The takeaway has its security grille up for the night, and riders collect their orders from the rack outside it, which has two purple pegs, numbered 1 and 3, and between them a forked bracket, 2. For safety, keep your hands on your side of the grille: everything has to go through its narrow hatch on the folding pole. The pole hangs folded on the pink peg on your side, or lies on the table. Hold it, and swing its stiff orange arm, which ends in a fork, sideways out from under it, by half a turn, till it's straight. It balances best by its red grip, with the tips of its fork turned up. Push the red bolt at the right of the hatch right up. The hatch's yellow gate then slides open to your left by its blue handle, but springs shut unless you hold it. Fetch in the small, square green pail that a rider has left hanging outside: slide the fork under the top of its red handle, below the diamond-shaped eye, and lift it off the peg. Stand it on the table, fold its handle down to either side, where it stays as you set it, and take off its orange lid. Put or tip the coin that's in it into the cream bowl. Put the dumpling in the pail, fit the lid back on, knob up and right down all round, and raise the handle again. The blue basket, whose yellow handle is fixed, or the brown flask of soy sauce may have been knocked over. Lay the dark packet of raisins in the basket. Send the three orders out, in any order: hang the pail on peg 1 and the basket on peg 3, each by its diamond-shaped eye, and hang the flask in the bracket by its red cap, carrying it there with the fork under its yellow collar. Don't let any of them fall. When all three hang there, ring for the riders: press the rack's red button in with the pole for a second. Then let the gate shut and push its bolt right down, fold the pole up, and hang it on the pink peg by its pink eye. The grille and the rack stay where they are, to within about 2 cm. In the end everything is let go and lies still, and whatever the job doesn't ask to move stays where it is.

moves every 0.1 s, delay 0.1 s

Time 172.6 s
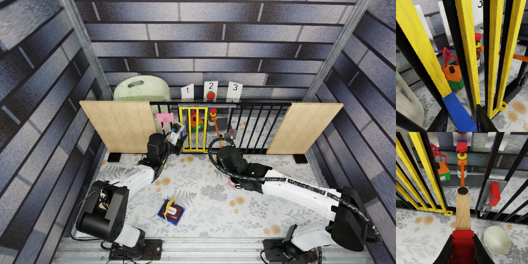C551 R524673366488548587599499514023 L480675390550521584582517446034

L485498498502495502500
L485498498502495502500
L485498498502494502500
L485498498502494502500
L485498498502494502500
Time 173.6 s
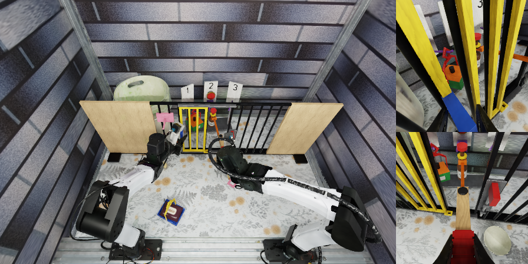C551 R524673366488548587599499514023 L480675390550521584582517446034

L485498498502495502500
L485498498502494502500
L485498498502494502500
L485498498502494502500
L485498498502494502500
L485498498502495502500
L485498498502494502500
L485498498502494502500
L485498498502494502500
L485498498502495502500
L485498498502494502500
L485498498502495502500
L485498498502494502500
L485498498502494502500
L485498498502494502500
L485498498502494502500
L485498498502495502500
L485498498502494502500
L485498498502494502500
L485498498502494502500
L485498498502494502500
L485498498502494502500
L485498498502494502500
R499501500 L485498498502494502500
R498501501 L485498498502495502500
L485498498502494502500
L485498498502494502500
R497500505500501499490 L485498498502494502500
R496500508 L485498498502495502500
R496502508 L485498498502495502500
R497506508499502498490 L485498498502494502500
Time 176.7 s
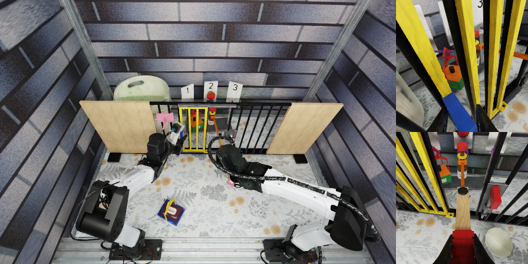C551 R523672367488547587599500514023 L480675390550521584582517446034

R497507510499502498490 L485498498502494502500
R497507511499502498490 L485498498502494502500
R498507512499503498490 L485498498502494502500
R500508513499503498490 L485498498502495502500
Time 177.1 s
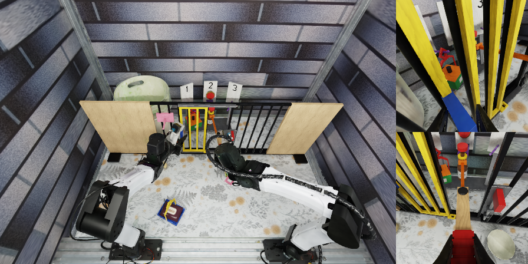C551 R521671368487547587599500514023 L480675390550521584582517446034

R501508514499504498490 L485498498502495502500
R503509512499504498490 L485498498502494502500
R505509511500504498490 L485498498502494502500
R507509510500504497490 L485498498502494502500
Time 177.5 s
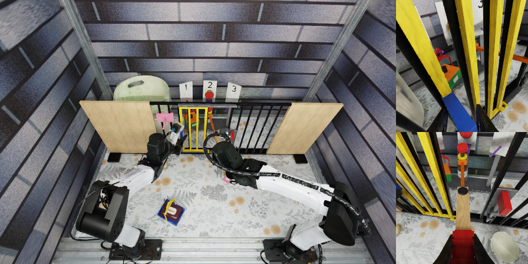C551 R519671369487548587599501515023 L480675390550521584582517446034

R508509509500504497490 L485498498502494502500
R508509509500504497490 L485498498502494502500
R508509509500504497490 L485498498502494502500
R508509509500504497490 L485498498502494502500
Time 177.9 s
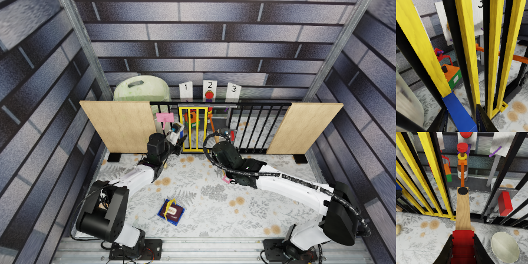C551 R519671369487547587599501515023 L480675390550521584582517446034

R508508508500504497490 L485498498502495502500
R508508508500504497490 L485498498502494502500
R509508508500504497490 L485498498502494502500
R508508508500504497490 L485498498502495502500
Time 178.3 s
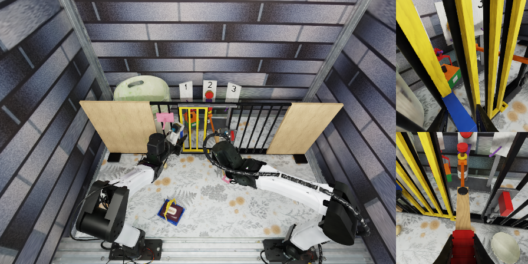C551 R519671369487547587599501515023 L480675390550521584582517446034

R508508508499504497490 L485498498502495502500
R509508508500504497490 L485498498502494502500
R508508508500504497490 L485498498502494502500
R509508508500504497490 L485498498502494502500
R509508508500504497490 L485498498502495502500
R509508507499504497490 L485498498502494502500
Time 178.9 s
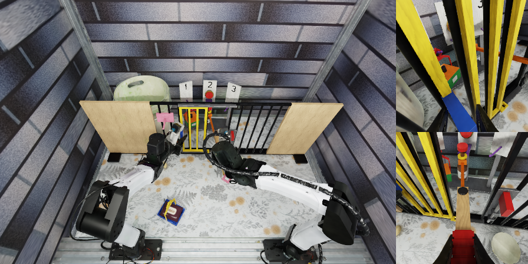C551 R519671370487547587599501515023 L480675390550521584582517446034

R511508500499503497490 L485498498502494502500
R514507494499502497490 L485498498502494502500
R515507489499502497490 L485498498502495502500
R517508486499501497490 L485498498502494502500
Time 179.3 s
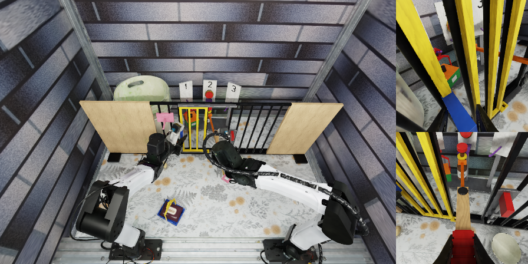C551 R519672370487547587599501515023 L480675390550521584582517446034

R517506484 L485498498502494502500
R512502486 L485498498502494502500
R509499486500499499490 L485498498502494502500
R507501484 L485498498502495502500
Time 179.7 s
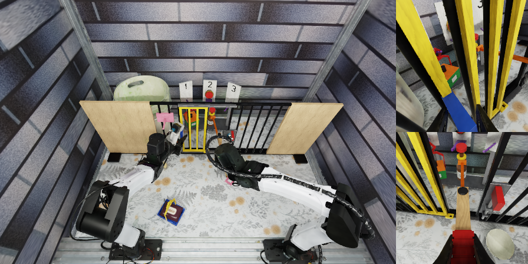C551 R522673368489548587599499513023 L480675390550521584582517446034

R507503482500497499490 L485498498502494502500
R507503482 L485498498502494502500
R505502484 L485498498502494502500
R501501487 L485498498502495502500
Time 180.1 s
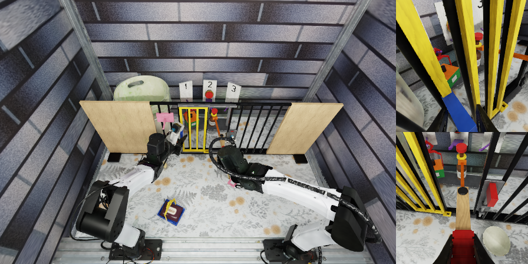C551 R525673366489548587599499513023 L480675390550521584582517446034

R499501488 L485498498502494502500
R499502488 L485498498502494502500
R499502488 L485498498502494502500
R500502489 L485498498502494502500
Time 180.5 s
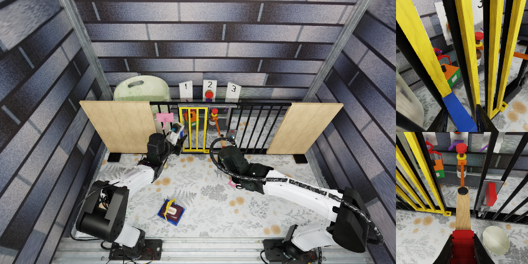C551 R525673366489547587599499513023 L480675390550521584582517446034

R500501491 L485498498502494502500
R501500495 L485498498502494502500
R501500498 L485498498502495502500
R501502499 L485498498502495502500
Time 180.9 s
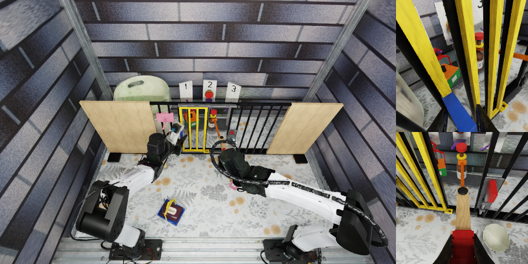C551 R525673363487547587599500515023 L480675390550521584582517446034

R500503499 L485498498502495502500
R500502499 L485498498502494502500
L485498498502494502500
L485498498502495502500
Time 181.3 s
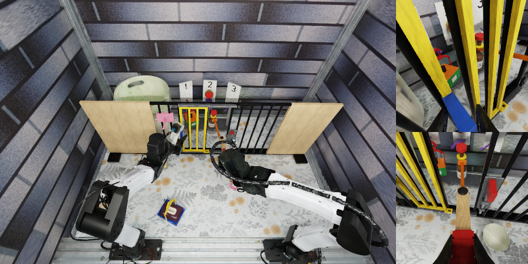C551 R525673363487547587599499515023 L480675390550521584582517446034

L485498498502494502500
L485498498502494502500
L485498498502494502500
L485498498502494502500
L485498498502494502500
